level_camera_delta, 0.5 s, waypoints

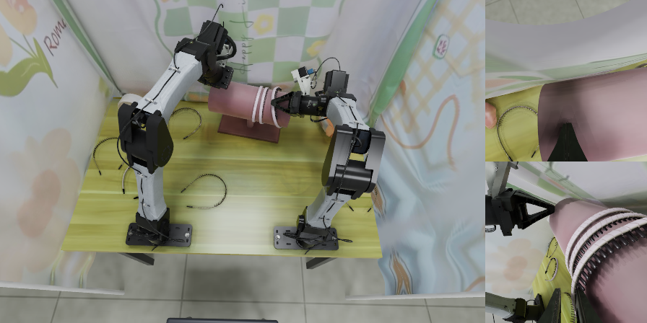R 114 677 561, -91 28 31, 40 81 43, 15. L -60 671 644, 18 87 47, 93 1 -37, 0. Camera 885, 1 89 46, 100 -2 0

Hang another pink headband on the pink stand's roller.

R495497504494514471508 L501529491491502503500
